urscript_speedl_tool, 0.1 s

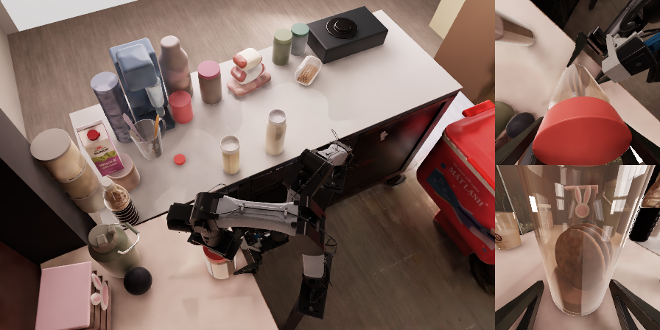R -49 1179 386, -91 6 -41, -42 -3 91, 92. L -81 1046 373, 6 100 -2, 90 -6 -43, 91. Camera 1209, 0 85 53, 100 0 0

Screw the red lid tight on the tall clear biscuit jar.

speedl(in_tool([0.015, 0.005, -0.159, 0.02, -0.17, -0.03]), a=5) # right
rq_move(0) # right
speedl(in_tool([0.000, 0.004, -0.040, -0.04, 0.00, 0.00]), a=5) # left
rq_move(0) # left
